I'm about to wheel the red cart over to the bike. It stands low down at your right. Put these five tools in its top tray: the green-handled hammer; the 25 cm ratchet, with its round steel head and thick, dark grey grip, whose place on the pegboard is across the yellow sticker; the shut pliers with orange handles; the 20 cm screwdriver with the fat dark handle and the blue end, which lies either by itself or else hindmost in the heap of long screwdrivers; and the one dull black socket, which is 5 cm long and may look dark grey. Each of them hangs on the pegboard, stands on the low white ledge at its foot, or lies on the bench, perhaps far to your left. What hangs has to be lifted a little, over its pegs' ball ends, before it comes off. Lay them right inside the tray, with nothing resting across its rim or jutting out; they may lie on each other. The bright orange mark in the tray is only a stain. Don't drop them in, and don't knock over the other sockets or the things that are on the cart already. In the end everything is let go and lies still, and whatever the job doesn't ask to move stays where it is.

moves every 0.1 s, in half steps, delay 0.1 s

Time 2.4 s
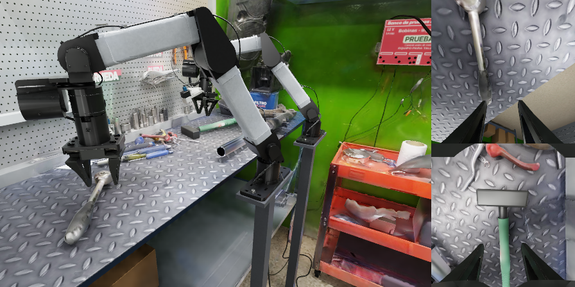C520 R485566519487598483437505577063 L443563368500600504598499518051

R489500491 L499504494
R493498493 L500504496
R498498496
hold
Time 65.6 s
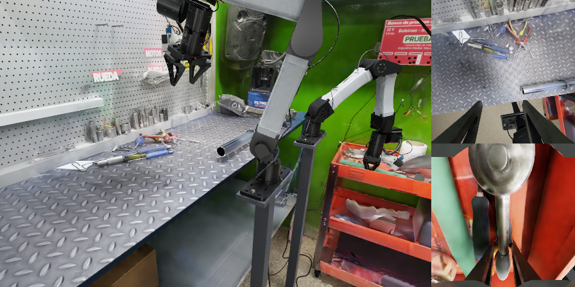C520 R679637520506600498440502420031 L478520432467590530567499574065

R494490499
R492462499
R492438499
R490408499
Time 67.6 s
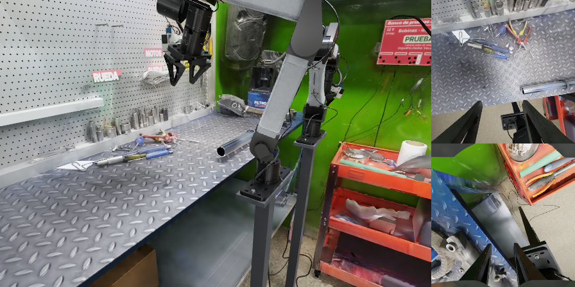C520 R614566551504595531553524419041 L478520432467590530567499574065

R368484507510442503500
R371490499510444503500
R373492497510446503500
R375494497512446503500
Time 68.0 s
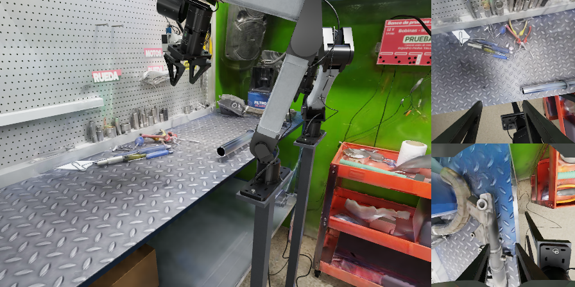C520 R590560553489590542579533449043 L478520432467590530567499574065

R378496500514448503500
R377500498516448499500
R377502496518450496500
R373506493520450494500
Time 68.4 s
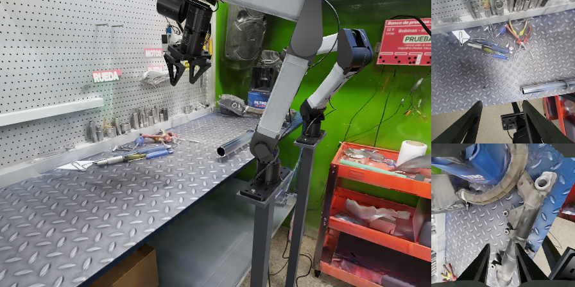C520 R569556553470583547589542483043 L478520432467590530567499574065

R373512493521452492500
R367516489523454492500
R364516486527456492500
R362514482531458491500
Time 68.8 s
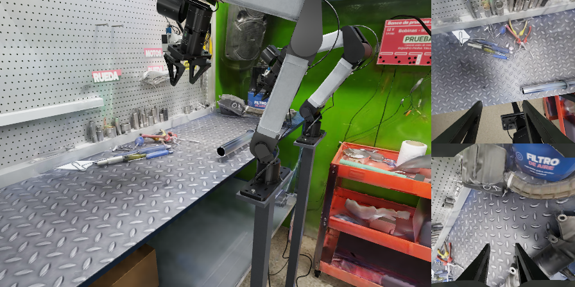C520 R543554550452574547587544520043 L478520432467590530567499574065

R362510480535458491500
R358508478540460493500
R355506476544460494500
R357510472546462494500
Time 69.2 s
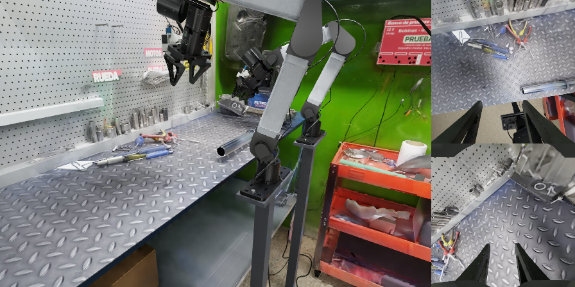C520 R516553544436562545576541551043 L478520432467590530567499574065

R359514472550464494500
R357518468552466494500
R357522466554468493500
R358526462556470495500
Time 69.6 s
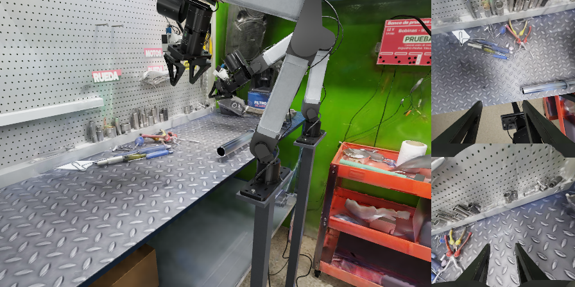C520 R485551535421544543557528577043 L478520432467590530567499574065

R358528462556472495500
R365538471552476494500
R370546483548480494500
R392554505536488493500
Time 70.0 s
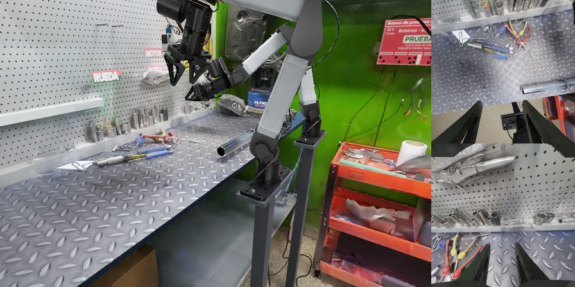C520 R464551530413531539545513588043 L478520432467590530567499574065

R411560518525492490500
R440554521515496491500
R460546522509500493500
R477542516505500494500
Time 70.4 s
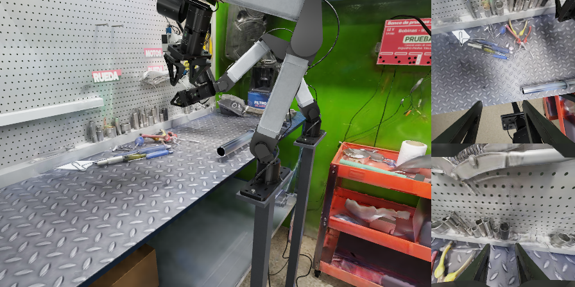C520 R451555530412528538541503591043 L478520432467590530567499574065

R487540515503500494500
R495540514503502492500
R495542514501502492500
R495542514501502492500
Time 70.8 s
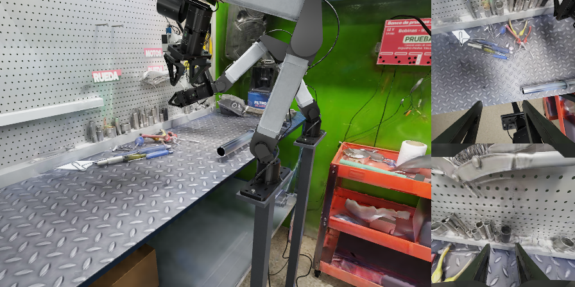C520 R450555530412527538541503591043 L478520432467590530567499574065

R497544514501502492500
R501540512501502492500
R501522508
R500506504
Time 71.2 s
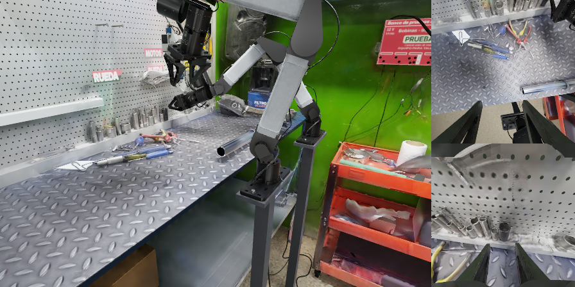C520 R450560532413530539541501591043 L478520432467590530567499574065

hold
hold
R491504509
R481506516
R466512525
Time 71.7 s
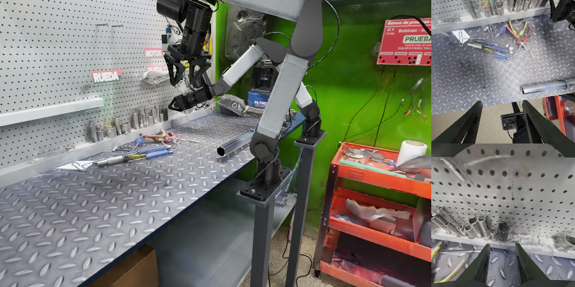C520 R449560533413530540542501591043 L478520432467590530567499574065

R454516528
R454520526
R458524520
R471518511
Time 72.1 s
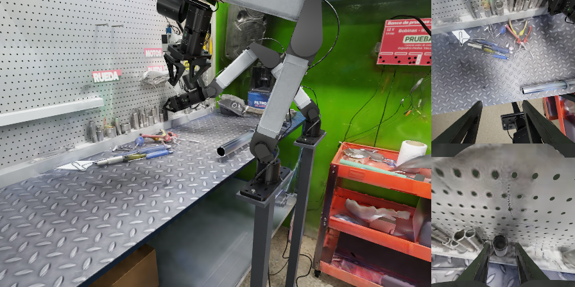C520 R441563538413529541543501590043 L478520432467590530567499574065

R480512504
R490506499
R496504496
R500504498
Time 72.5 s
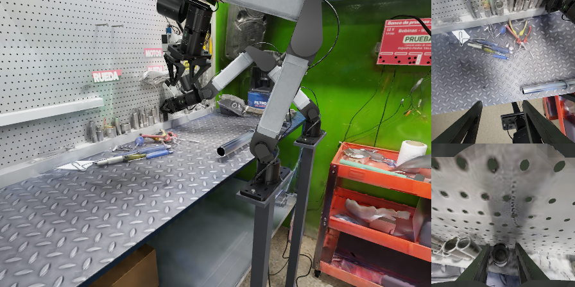C520 R439564539413529540542501591043 L478520432467590530567499574065

R500506498
R500506498
R500506498
R500504498
hold
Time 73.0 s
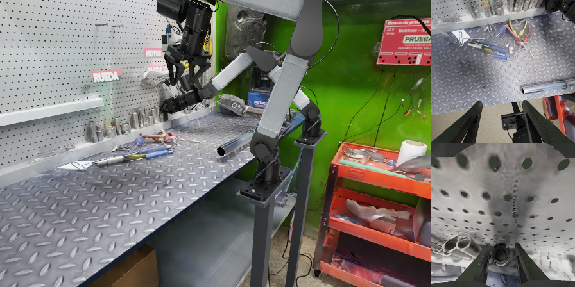C520 R439564539413530540542501591043 L478520432467590530567499574065

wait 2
R500504500
R500508500
R500508500500500500474
R500504500500500500474
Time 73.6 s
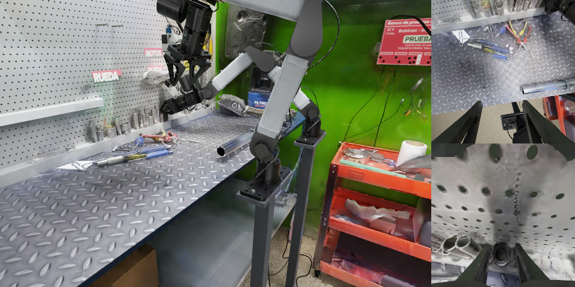C520 R439565539413531539541501591030 L478520432467590530567499574065

R500500500500500502487
R500500500500500502490
R500500500500500502490
R500500500500500502490
hold
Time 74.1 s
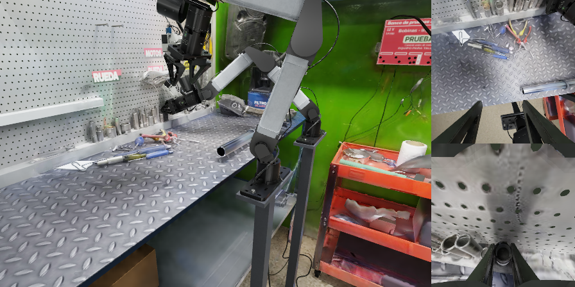C520 R439565539413530539541501591028 L478520432467590530567499574065

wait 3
R502498500
R502494500
R502484500
R502474500
R500458500500500504490
R500444500
R504428500501500508490
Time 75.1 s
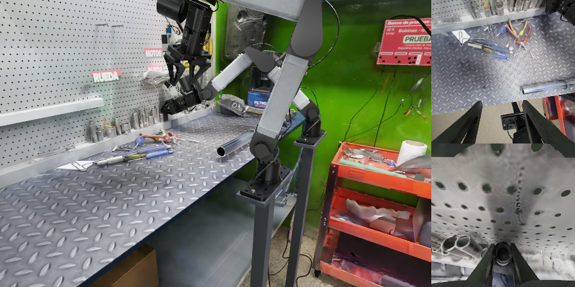C520 R438565539413531539541501591028 L478520432467590530567499574065

R506412497501500510490
R517404492501500514490
R529396485501500516490
R548406476501502516490
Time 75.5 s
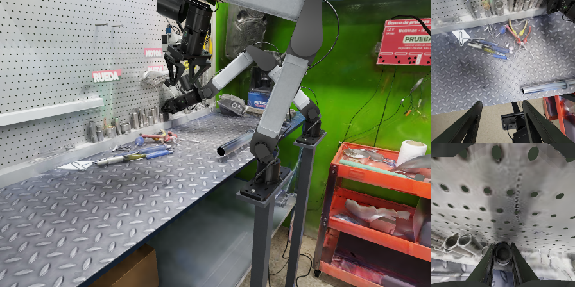C520 R441563538413532539541500591028 L478520432467590530567499574065

R562420469501502514490
R584442477497504506490
R599458480492506499490
R618460498483510491490
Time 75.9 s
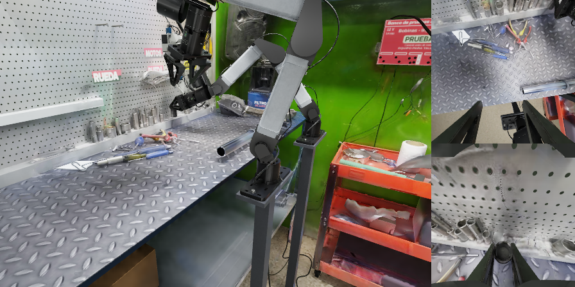C520 R454562536414534539541500591028 L478520432467590530567499574065

R634456517477514488490
R647444528471514488490
R654436539467516489490
R656436537465518491490
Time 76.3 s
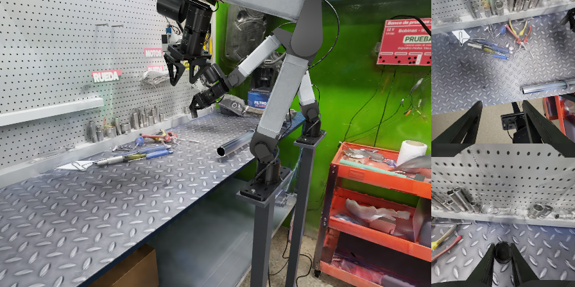C520 R479562540425554539548504588028 L478520432467590530567499574065

R655440525465516493490
R654452517465516493490
R656460515467516493490
R655466511469518493490
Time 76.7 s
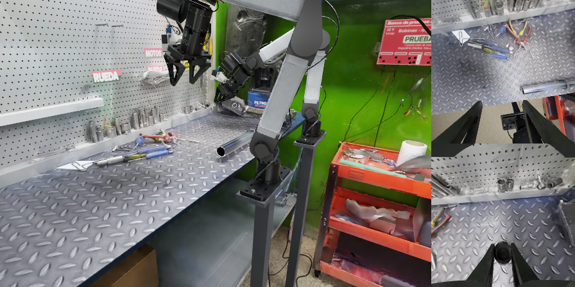C520 R511556546439571535561513578028 L478520432467590530567499574065

R657470509471518492490
R655474505473520492490
R655478503475522492490
R654482497477522490490
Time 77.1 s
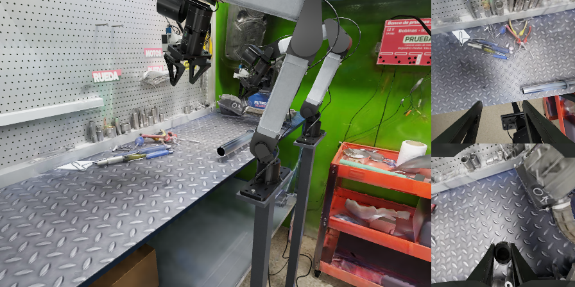C520 R537554549451581532573518566028 L478520432467590530567499574065

R656486493479522490490
R651492487479524490490
R647494485481524490490
R639502486481526490490
